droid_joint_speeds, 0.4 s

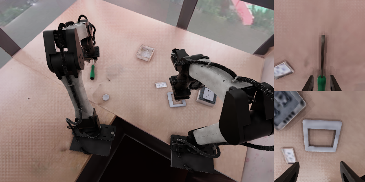R joints 23 86 55 -58 0 97, 225 -136 74, 1 0 -100, -96 -28 -1, 70. L joints 14 118 85 -52 -6 -1, 388 347 35, 6 12 -99, 27 -96 -10, 29. Camera -114 6 733, 44 7 -90, 15 -99 0

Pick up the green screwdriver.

[0.00, 0.00, 0.00, 0.00, 0.00, 0.00, 0.26, 0.01, 0.07, 0.01, 0.00, 0.00, 0.00, 0.68]
